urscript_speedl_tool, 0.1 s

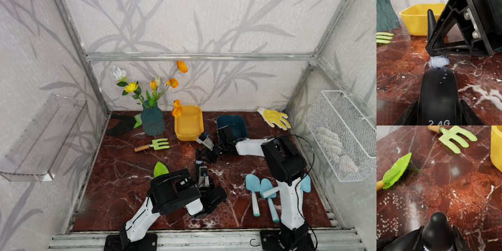R 68 850 538, -81 58 6, 28 30 91, 35. L 74 877 444, -6 31 95, 100 0 6, 51. Camera 900, 1 75 66, 100 -1 0

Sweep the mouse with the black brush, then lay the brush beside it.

speedl(in_tool([0.077, -0.157, -0.109, 1.40, 0.40, 0.51]), a=5) # right
rq_move(255) # right
speedl(in_tool([0.000, 0.000, 0.000, 0.00, 0.00, 0.00]), a=5) # left
rq_move(226) # left
